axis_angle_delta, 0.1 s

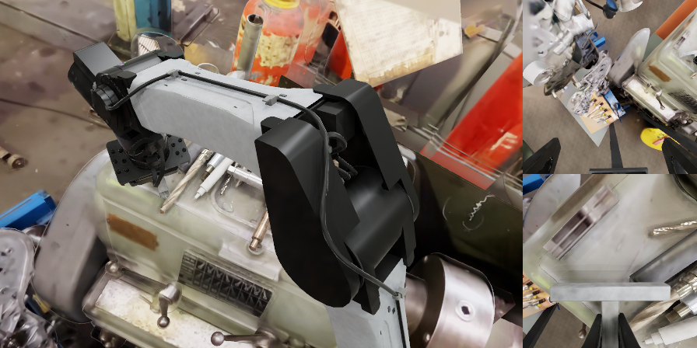R 427 -37 51, 28 -11 -96, 13 -98 15, 16. L 270 270 304, 46 -2 -89, -1 -100 2, 94. Camera 68 -11 558, 51 -31 -80, -29 -94 18

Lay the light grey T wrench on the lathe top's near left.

right position: 0.9 1.8 1.5; rotation: 0.55 -0.54 0.63 8.6; gripper: 0.0
left position: 0.0 0.0 0.0; gripper: 9.5
